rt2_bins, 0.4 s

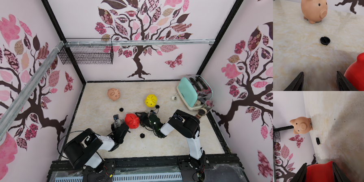R 332 48 43, 66 70 -28, -27 -13 -95, 47. L 287 187 44, 89 7 -44, 14 -98 13, 59. Camera -116 76 895, 64 -3 -77, -4 -100 1

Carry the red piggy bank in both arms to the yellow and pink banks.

0 131 124 127 127 129 123 130 127 132 125 133 130 130 97
